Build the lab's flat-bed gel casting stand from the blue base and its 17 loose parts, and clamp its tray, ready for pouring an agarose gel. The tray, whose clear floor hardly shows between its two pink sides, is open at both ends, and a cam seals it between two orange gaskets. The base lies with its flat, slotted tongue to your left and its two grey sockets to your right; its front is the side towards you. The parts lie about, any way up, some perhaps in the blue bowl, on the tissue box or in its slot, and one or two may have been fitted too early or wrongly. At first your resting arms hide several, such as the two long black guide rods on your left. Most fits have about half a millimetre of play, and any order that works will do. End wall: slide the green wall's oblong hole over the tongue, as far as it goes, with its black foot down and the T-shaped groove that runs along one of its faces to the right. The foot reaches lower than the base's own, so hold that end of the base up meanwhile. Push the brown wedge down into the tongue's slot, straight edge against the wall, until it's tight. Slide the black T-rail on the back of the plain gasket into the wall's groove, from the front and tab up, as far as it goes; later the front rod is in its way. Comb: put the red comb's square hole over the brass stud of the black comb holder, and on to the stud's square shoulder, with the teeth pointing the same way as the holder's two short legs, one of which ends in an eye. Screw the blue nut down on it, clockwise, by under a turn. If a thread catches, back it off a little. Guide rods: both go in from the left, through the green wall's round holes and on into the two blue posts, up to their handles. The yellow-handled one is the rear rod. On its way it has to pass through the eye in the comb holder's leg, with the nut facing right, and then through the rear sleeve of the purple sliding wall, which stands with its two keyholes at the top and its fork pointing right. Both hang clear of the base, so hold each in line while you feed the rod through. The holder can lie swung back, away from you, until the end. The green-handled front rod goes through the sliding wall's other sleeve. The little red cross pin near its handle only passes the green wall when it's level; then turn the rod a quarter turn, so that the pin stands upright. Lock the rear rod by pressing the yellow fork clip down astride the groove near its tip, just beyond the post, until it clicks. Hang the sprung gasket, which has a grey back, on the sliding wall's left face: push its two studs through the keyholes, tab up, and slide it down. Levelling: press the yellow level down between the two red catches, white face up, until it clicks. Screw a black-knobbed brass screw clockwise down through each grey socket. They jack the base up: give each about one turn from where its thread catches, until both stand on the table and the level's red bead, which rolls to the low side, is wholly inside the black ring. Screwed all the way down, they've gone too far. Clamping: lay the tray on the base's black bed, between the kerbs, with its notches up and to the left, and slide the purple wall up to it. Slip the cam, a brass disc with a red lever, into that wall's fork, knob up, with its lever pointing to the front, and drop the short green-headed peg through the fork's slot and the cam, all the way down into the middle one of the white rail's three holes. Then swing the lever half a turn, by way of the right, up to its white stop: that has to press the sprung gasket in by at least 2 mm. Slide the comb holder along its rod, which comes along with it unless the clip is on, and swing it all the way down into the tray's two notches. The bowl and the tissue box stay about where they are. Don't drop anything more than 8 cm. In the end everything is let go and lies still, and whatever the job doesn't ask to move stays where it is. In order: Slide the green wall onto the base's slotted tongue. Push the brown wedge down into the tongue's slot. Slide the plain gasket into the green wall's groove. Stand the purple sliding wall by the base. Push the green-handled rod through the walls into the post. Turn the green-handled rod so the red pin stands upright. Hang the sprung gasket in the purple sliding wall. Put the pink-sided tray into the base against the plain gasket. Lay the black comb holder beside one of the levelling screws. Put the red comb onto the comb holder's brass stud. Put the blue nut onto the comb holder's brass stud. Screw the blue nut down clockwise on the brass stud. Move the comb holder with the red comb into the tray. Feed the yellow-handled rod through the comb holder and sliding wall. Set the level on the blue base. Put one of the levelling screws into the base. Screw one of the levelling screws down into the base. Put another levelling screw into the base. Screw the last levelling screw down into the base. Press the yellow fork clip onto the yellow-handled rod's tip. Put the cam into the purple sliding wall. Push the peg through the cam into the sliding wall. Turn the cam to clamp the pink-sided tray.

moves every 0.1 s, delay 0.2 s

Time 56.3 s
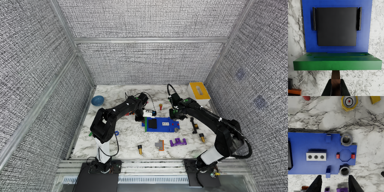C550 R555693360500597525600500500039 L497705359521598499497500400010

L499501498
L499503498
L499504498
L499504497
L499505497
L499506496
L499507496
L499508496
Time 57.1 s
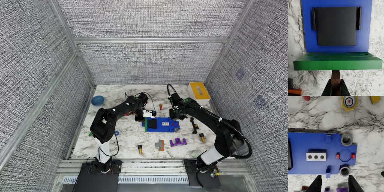C550 R555693360500597525600500500039 L497705359521598499496500400010

L498509496
L498511495
L498511494
L498512494
L497510494
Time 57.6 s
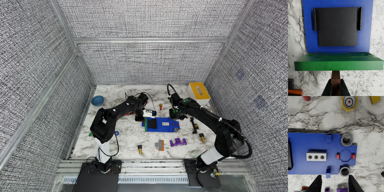C550 R555693360500597525600500500039 L497705359521598500496501400010

L497510494
L498509494
L498508494
L498508494
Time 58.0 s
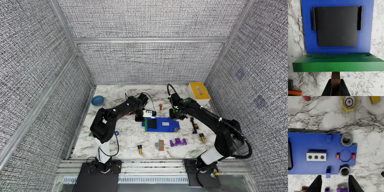C550 R555693360500597525600500500039 L497706359521598500496501400010

L498508494
L498507495
L498506496
L498506496
L498506496
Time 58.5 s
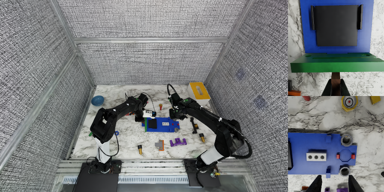C550 R555693360500597525600500500039 L497706359521598500496501400010

L497506496
L497506496
L497506496
L497506496
L498506496
L497506496
L497506496
L498503498
L500500500
hold
L502501500
L502501500
L502501499
L502501498
L502502498
L502502497
L502502496
L502502496
L502503495
L501503495
L501504495
L501504496
L500505497
L500506498
L499507498
L499507498
L499506498
L499506498
L499507498
L499506498
L499506498
L499506498
L499506498
L499506498
L499506498
L499506498
L499506498
L499506498
L499507498
L499506498
L499503499
L499500499
L500500499
L501501500
L502501499
L503501498
L503501498
L503501497
L503502497
L503502496
L503502496499500500490
L502502495
L502503495
L502503495
